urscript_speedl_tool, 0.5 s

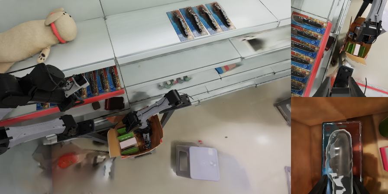R 7 1251 142, 6 92 -39, -99 1 -13, 40. L -284 545 219, 35 90 25, 58 0 -81, 30. Camera 816, 0 92 39, 100 0 0

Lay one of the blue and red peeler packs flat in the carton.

speedl(in_tool([0.002, 0.002, -0.001, 0.00, 0.00, 0.00]), a=5) # right
rq_move(255) # right
speedl(in_tool([0.000, 0.000, 0.000, 0.00, 0.00, 0.00]), a=5) # left
rq_move(172) # left
